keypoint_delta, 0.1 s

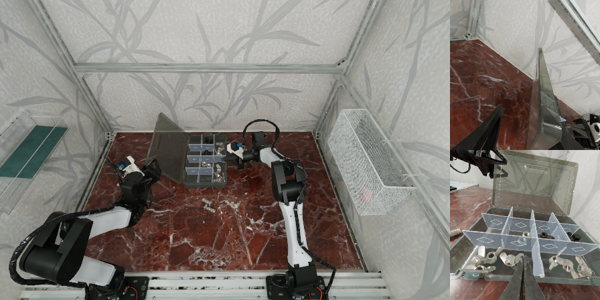R -5 826 627, -97 26 2, -2 -14 99, 0. L -307 733 528, -4 20 98, 79 -60 16, 55. Camera 888, 0 77 64, 100 0 0

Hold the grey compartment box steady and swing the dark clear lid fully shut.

R498522494503513499504516499 L493512495491502501504504499
